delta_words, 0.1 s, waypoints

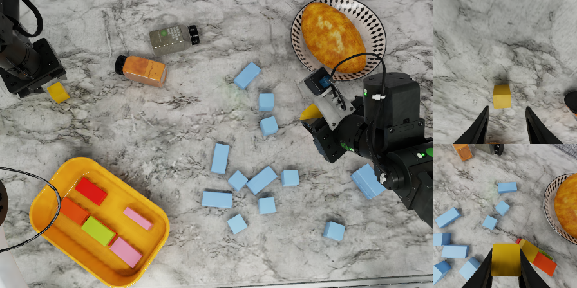R 175 630 212, -39 77 50, 76 -4 65, 29. L -338 689 311, 3 100 9, 86 -8 51, 49. Camera 749, 0 97 25, 100 0 0

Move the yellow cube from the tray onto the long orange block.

R right 66 up 26 away 19 tipaway 6 cw 23 tipleft 3 close 29 L left 4 down 7 near 4 tipnear 2 ccw 1 tipleft 1 close 1
